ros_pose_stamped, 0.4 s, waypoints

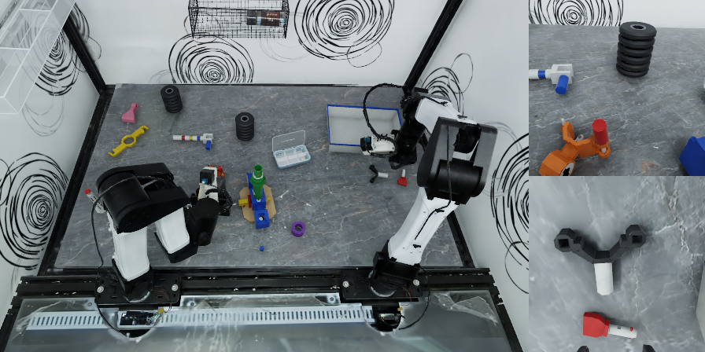R 342 -408 78, 3 -8 -100, 98 -21 5, 33. L 275 118 75, 96 -17 -24, -16 -99 6, 31. Camera -196 20 860, 53 -4 -85, -3 -100 3
right_pose: {position: {x: 0.3424, y: -0.4080, z: 0.0776}, orientation: {x: 0.778, y: 0.627, z: -0.015, w: 0.042}}
right_gripper: {position: 0.0326}
left_pose: {position: {x: 0.2747, y: 0.1185, z: 0.0746}, orientation: {x: 0.785, y: -0.043, z: 0.614, w: 0.072}}
left_gripper: {position: 0.0314}

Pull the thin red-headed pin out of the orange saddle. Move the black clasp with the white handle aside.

right_pose: {position: {x: 0.3380, y: -0.4006, z: 0.0748}, orientation: {x: 0.765, y: 0.644, z: -0.002, w: 0.003}}
right_gripper: {position: 0.0316}
left_pose: {position: {x: 0.2746, y: 0.1262, z: 0.0644}, orientation: {x: 0.782, y: -0.019, z: 0.620, w: 0.065}}
left_gripper: {position: 0.0313}
